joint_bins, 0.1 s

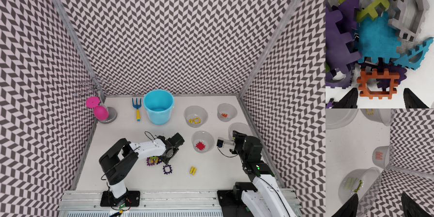R joints -2 37 22 -13 3 -89, 276 -319 158, 87 -7 -49, 48 -3 87, 63. L joints -52 101 59 -35 -7 -100, 227 43 27, 22 -10 -97, 72 -65 23, 67. Camera -103 74 892, 63 1 -78, 0 -100 -1

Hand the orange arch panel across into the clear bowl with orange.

128 128 128 128 128 128 175 128 128 128 128 128 128 187
